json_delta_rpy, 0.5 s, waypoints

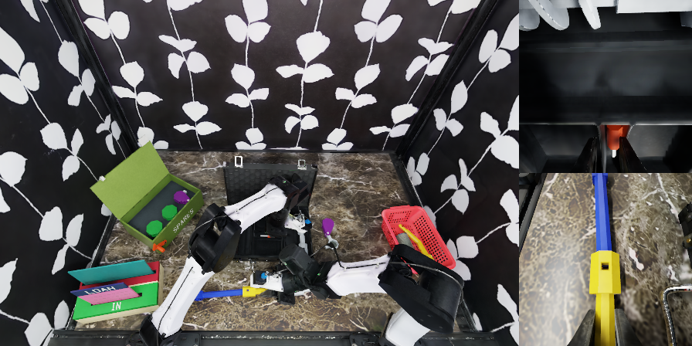R 148 29 20, -2 71 -70, 100 3 1, 16. L 338 -1 33, 3 11 -99, -100 4 -3, 22. Camera -114 51 893, 64 -1 -77, 0 -100 1

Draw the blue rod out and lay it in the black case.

{"right": {"rotation": {"roll": 0.1, "pitch": 0.0, "yaw": 0.0}, "grip": 0.00}, "left": {"position": {"x": -14.6, "y": 11.9, "z": 50.4}, "rotation": {"roll": -2.8, "pitch": 0.9, "yaw": 0.5}}}
